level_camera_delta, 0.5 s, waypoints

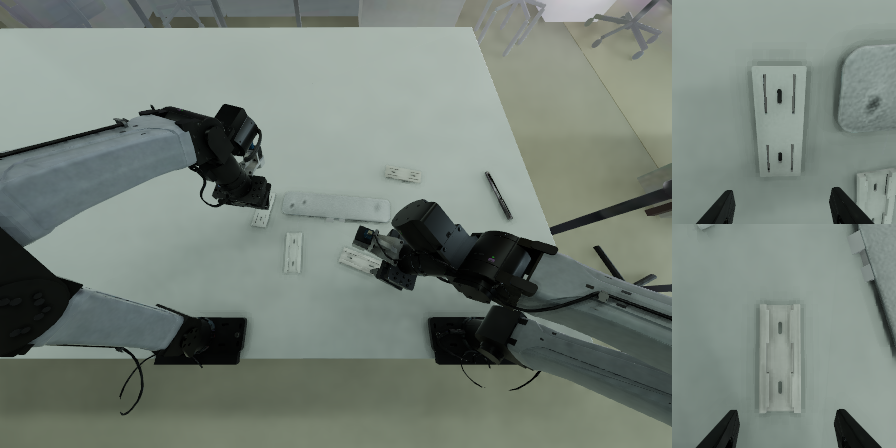R 98 483 101, -43 89 18, 38 -1 93, 62. L -208 487 243, 1 100 2, 99 0 -16, 61. Camera 558, 0 93 36, 100 0 0

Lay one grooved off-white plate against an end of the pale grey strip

R515546487499498501499 L498546498498500501499
